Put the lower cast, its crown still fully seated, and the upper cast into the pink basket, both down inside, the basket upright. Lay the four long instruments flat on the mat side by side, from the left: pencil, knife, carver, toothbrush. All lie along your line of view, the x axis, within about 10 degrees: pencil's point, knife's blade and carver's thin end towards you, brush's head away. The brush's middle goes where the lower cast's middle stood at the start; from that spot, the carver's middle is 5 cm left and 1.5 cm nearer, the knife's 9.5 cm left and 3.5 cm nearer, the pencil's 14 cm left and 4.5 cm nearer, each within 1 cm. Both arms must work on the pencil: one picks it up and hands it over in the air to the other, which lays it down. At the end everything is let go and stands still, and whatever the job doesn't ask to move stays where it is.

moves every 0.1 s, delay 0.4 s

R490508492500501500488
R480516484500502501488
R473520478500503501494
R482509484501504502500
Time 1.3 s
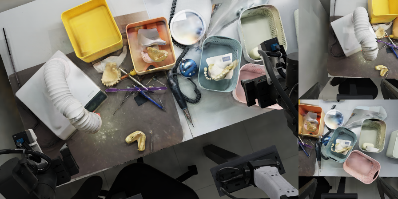C587 R570719273486590542595499532092 L443717223485588545593497537092

R483510486501506502488
R479514485502506502488
R474519481501505502494
R474518480501507502487
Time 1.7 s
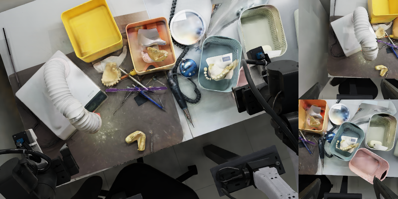C587 R564725268485591540594500534081 L443717223485588545593497537092

R474519481501507502487
R474519482500508503494
R475520483500509502489
R475520484500509502489
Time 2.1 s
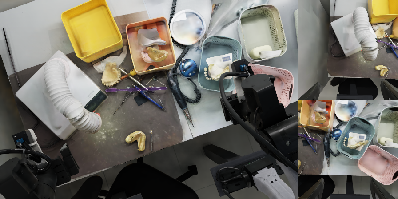C587 R556731262485591539594501534066 L443717223485588545593497537092

R474521484500509502495
R483514490501508502500
R482516490500508501492
R478519488500508501492
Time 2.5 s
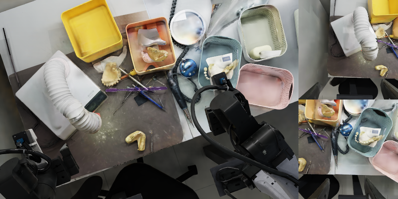C587 R546739255485591538595502532049 L443717223485588545593497537092

R473524484499507501500
R482517490500507501500
R482516489500508502500
R477517487501508503500
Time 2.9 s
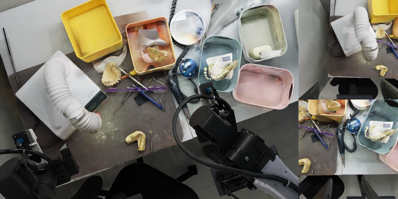C587 R538745250486591538596503529042 L443717223485588545593497537092

R473522483500508503500
R472523482500509503500
R472522482500510504500
R472520482500510504500
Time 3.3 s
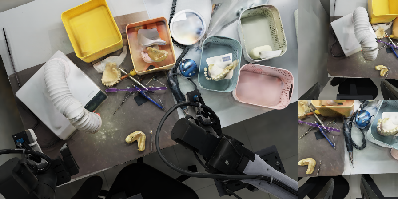C587 R531751245486592537597504526040 L443717223485588545593497537092

R472520482500510505500
R470519482500510505500
R471519482500510505500
R470519482499510505500
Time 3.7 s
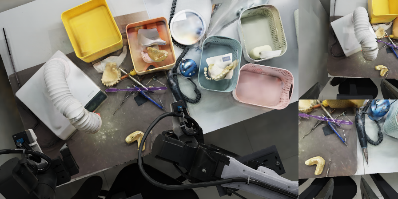C587 R521759239486592536597507521040 L443717223485588545593497537092

R468516483500510507500
R468512484500509507500
R474505489501507507500
R476502494501506506500
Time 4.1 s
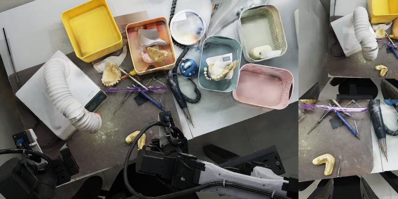C587 R510768231485592535599510514040 L443717223485588545593497537092

R477502498501505506500
R477504498501503505500
R479503498502502504500
R481501498502502504500
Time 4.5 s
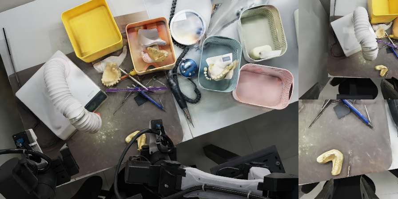C587 R504773227485593535599512508040 L443717223485588545593497537092

R482499498502502504500
R483499499502501504500
R482498499502501504500
R483499498502501504500
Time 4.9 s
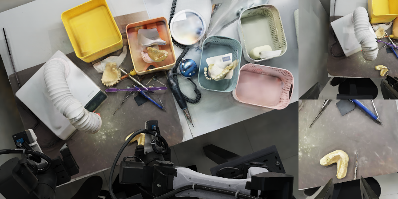C587 R500777226485593535599514505040 L443717223485588545593497537092

R484498498502501504500
R487496499502501504500
R488494500502501503500
R488493500502500503500
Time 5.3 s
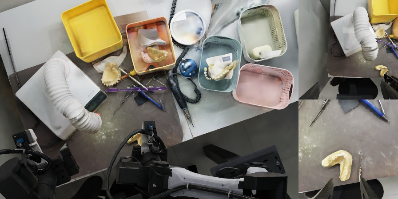C587 R498779226485593535599515504040 L443717223485588545593497537092

R489493500502500503500
R490493500502500503500
R490494500502500503500
R490494500502500503500
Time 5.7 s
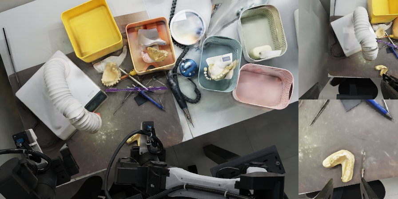C587 R497780226485593535599515503040 L443717223485588545593497537092

R491494500502500503500
R491494500502500503500
R491494500502500503500
R491494500502500503500
R491494500502500503500
R491494499
R494496500
R497498500
hold
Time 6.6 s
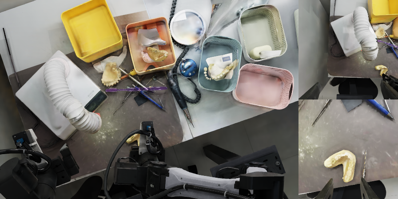C587 R496780226484592535599516503040 L443717223485588545593497537092

hold
hold
hold
hold
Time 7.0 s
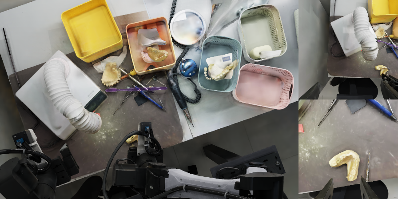C587 R495778226482592536598518504040 L443717223485588545593497537092

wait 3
R501507500500500498500
R502514500500500496500
R502512500500500496500
R502511501500500497500
R501509501500499498500
R501511501500499497500
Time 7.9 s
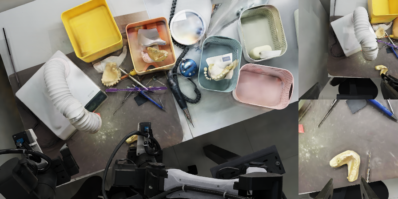C587 R495779226483592536599517504040 L443717223485588545593497537092

R504512501499499496500
R504511501499500496500
R504509501499500496500
R504509501499500496500
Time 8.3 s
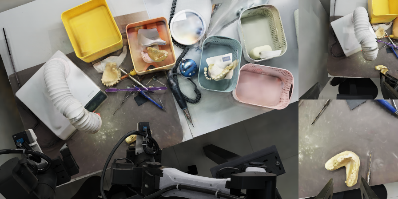C587 R495783226486592536599514504040 L443717223485588545593497537092

R504509501499500497500
R504506501
R504504501
R503503501
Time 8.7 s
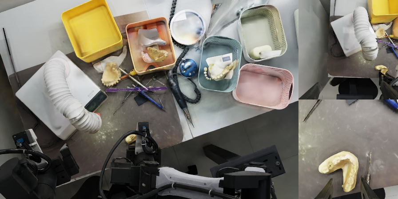C587 R495787226490593536599510504040 L443717223485588545593497537092

R503503501
R503503501
R503503501
R503503501
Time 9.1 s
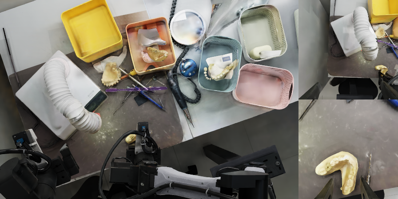C587 R495788226491593536600509504040 L443717223485588545593497537092

R503503501
R503502501
R503502500
R503502500
R503502500
R503502500
R503502500
R503502500
R503502500
R503502500
R503502500
R503502500
R502501500
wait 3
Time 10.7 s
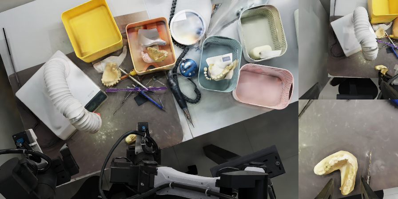C587 R496788225491593535600508504040 L443717223485588545593497537092

R500499501501500500495
R500499501501500500495
R500499501500500500495
R500499501500500500495
R500499500501500500495
R500500501500500500495
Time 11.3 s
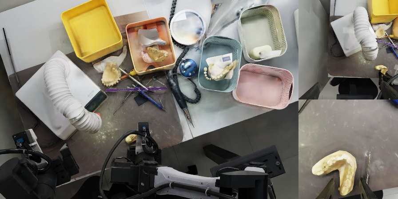C587 R496788225491593535600508504036 L443717223485588545593497537092

R500499501500500500495
R500499501500500500495
R500499501500500500495
R500499500500500500495
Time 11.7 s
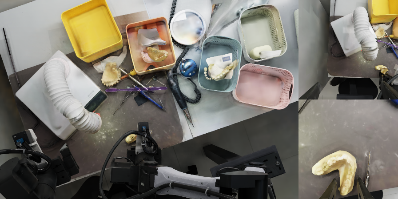C587 R496788225491593535600508504030 L443717223485588545593497537092

R500499500500500500495
R500499501500500500495
R500499500500500500495
R500499501500500500508
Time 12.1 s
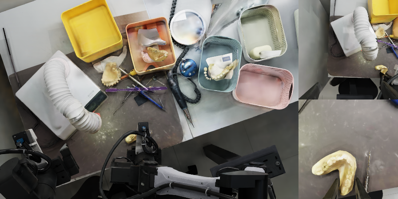C587 R496788225491593535600508504024 L443717223485588545593497537092

hold
hold
hold
R501482501500500501504
